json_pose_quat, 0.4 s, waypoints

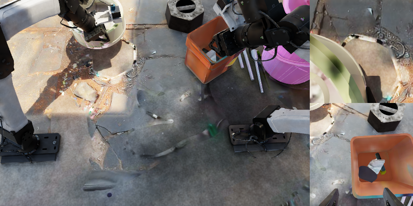R 234 -242 243, 53 30 -79, 50 -87 0, 63. L 366 131 118, 11 -44 -89, -98 -20 -2, 14. Camera -200 -17 781, 40 -3 -92, -5 -100 1
{"right": {"position": [0.234, -0.242, 0.243], "rotation": [0.084, -0.915, -0.242, -0.310], "gripper": 0.063}, "left": {"position": [0.366, 0.131, 0.118], "rotation": [0.138, 0.752, -0.616, 0.187], "gripper": 0.014}}

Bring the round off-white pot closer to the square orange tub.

{"right": {"position": [0.244, -0.211, 0.215], "rotation": [0.099, -0.897, -0.252, -0.349], "gripper": 0.062}, "left": {"position": [0.318, 0.085, 0.109], "rotation": [0.185, 0.678, -0.687, 0.184], "gripper": 0.000}}
